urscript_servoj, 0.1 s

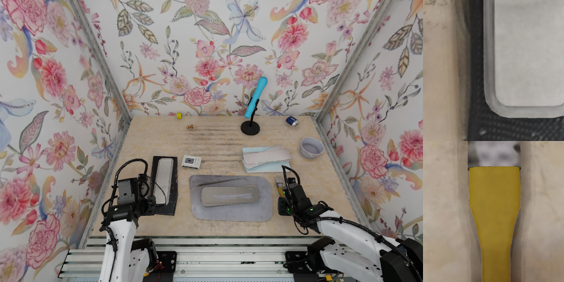R joints 26 60 16 -17 15 23, 222 -245 19, 55 -2 -83, -4 -100 0, 39. L joints 12 41 30 -49 5 9, 191 327 93, 49 2 -87, 2 -100 0, 39. Camera -124 67 863, 64 1 -77, 0 -100 -1
servoj([0.4452, 1.0388, 0.2857, -0.2901, 0.2562, 0.4087]) # right
rq_move(146) # right
servoj([0.2095, 0.7226, 0.5180, -0.8592, 0.0905, 0.1591]) # left
rq_move(147) # left

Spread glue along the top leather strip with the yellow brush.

servoj([0.4487, 1.0350, 0.2873, -0.3308, 0.2417, 0.4007]) # right
rq_move(148) # right
rq_move(148) # left
